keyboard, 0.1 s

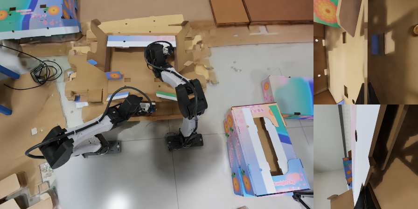R -28 819 658, -33 38 86, 15 92 -35, 0. L -60 892 378, 37 62 69, 1 75 -67, 3. Camera 1017, 3 93 36, 100 -3 0

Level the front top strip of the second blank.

L> x3
